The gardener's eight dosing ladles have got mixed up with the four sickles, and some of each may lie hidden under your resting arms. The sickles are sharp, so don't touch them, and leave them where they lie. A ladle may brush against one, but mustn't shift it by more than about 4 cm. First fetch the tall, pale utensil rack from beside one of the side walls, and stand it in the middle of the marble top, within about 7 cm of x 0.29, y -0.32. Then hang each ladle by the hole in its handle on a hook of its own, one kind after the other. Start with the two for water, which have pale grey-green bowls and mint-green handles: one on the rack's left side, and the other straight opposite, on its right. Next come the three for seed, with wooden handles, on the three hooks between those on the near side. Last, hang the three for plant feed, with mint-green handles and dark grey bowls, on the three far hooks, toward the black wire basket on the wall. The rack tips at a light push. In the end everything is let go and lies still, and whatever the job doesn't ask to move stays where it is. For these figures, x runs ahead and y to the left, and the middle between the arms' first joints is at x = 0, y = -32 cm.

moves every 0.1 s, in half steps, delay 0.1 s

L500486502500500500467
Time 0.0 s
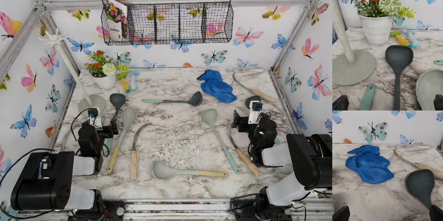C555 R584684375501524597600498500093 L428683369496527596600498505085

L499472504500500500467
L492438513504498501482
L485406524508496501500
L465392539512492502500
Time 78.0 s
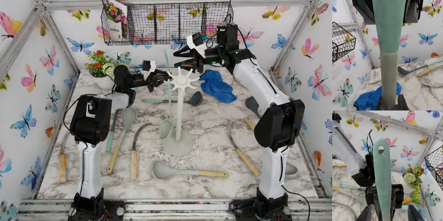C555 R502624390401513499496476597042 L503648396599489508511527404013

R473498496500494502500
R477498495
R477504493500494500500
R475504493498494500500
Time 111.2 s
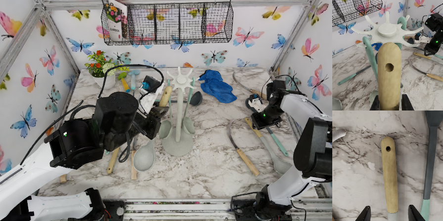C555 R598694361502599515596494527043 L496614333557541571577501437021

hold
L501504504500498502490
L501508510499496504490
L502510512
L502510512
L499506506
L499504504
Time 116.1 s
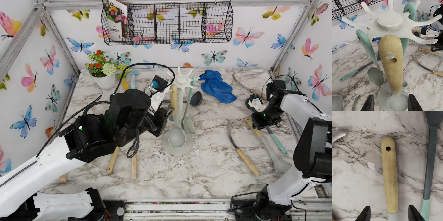C555 R598694361502599515596494527043 L498619337553547571579504439035

L502494500
L492484485
L480476468
L452486462496496501500
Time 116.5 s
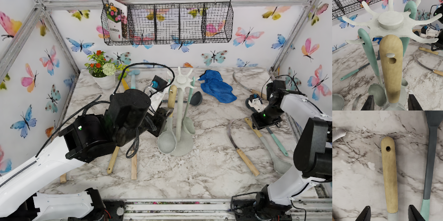C555 R598694361502599515596494527043 L498619336552547571579505439035

L430498459492492501500
L433508471490490501500
L444540491485488506500
L453570512481488509500
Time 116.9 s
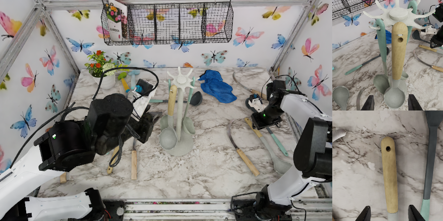C555 R598694361502599515596494527043 L487617331550548572581503442035

L453596525475486511500
L468582514479492509500
L471572506480494505500
L468570502480494505500
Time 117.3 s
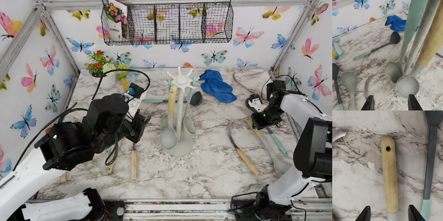C555 R598694361502599515596494527043 L481627334542556571585503447035

L456582506478490505500
L468566502482494504500
L470570502480494505500
L468572504480494505500
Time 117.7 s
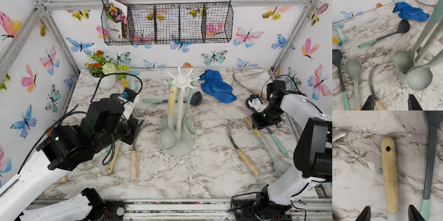C555 R598694361502599515596494527043 L473638336534564569589501454035

L459586508477492507500
L470568504483496506500
L472566504482496504500
L471570506482496504500
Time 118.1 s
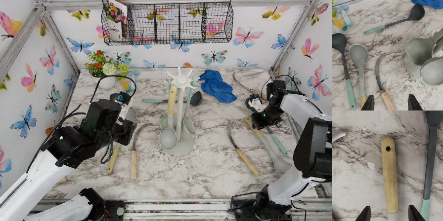C555 R598694361502599515596494527043 L465648338527571565592501461035

L461584509480492505500
L473566508484496504500
L477564509486498502500
L475564511486496502500
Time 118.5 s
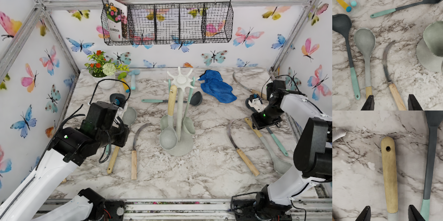C555 R598694361502599515596494527043 L458658339520577560594502467035

L466582515482494504500
L475568509484496502500
L475566509486496502500
L469566508486496502500
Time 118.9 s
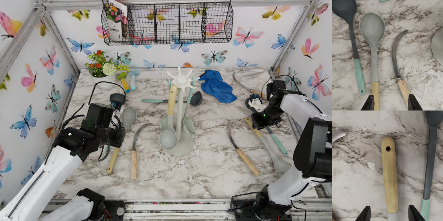C555 R598694361502599515596494527043 L451668341514583555596502473035

L459578510484494502500
L469566506486496502500
L481560509488500500500
L492554513492502499500
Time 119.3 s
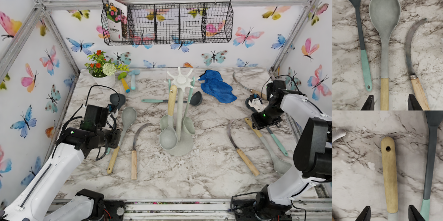C555 R598694361502599515596494527043 L445676342509586549597503477035

L492558513492500499500
L493554511494500499500
L497540508
L499532510
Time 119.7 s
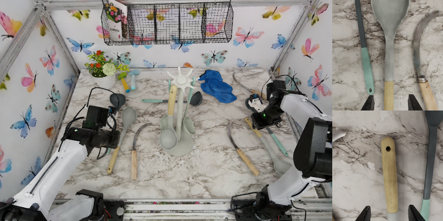C555 R598694361502599515596494527043 L443683344507588547598504479035

L503530508
L505532505
L506534503495502497500
L506532503495502497500
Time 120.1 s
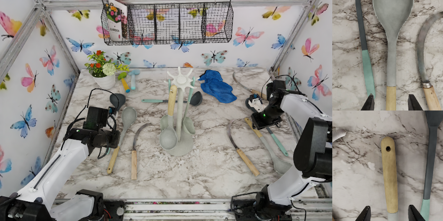C555 R598694361502599515596494527043 L443686345507588547598504479035

L505532503495502497500
L504530501
L504526499
L506520497
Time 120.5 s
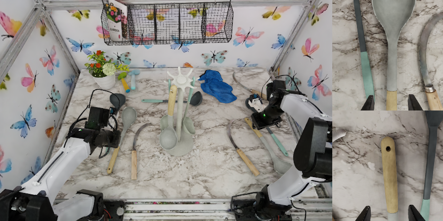C555 R598694361502599515596494527043 L443688347507588547598504479035

L505518495
L505518493
L505518491495502497500
L505520491495502497500
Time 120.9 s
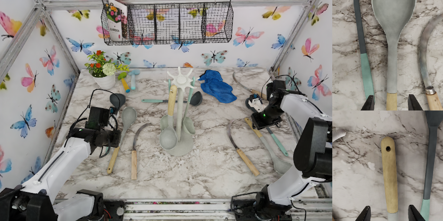C555 R598694361502599515596494527043 L443689347507588547598503478035

L503516492
L501508496
hold
hold
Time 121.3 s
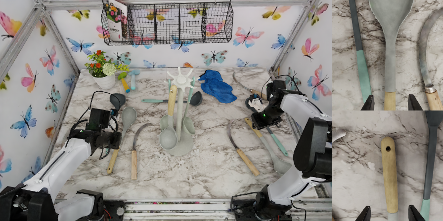C555 R598694361502599515596494527043 L443690346509589546597502478035

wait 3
R504512501496496499500
R508526503492492499500
R508540503488490500500
R508544503486490502500
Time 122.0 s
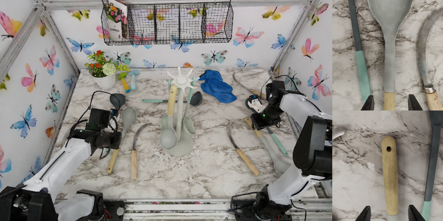C555 R598699360501600510595496530043 L443690346509589546597502478035

R507538505488492502500
R507524507494492501500
R505520505494494501500
R503518504
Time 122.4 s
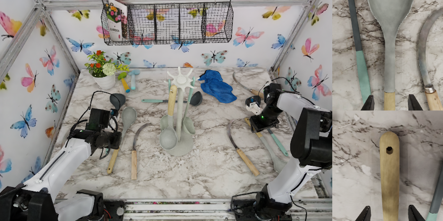C555 R599703360501600505594498533043 L443690346509589546597502478035

R503520504494498501500
R502520502494498501500
R502514502
R502514502496500501500
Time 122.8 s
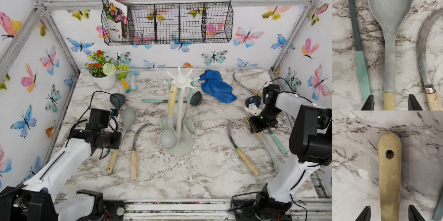C555 R599706361500600502594499533043 L443690346509589546597502478035

R502514502496500501500
R502514502
R502510500496500501488
R502504502498500500488
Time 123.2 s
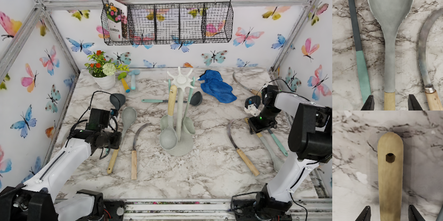C555 R599707361500600500594500533036 L443690346509589546597502478035

R502502502500500500493
hold
hold
hold
R500504500498498500467
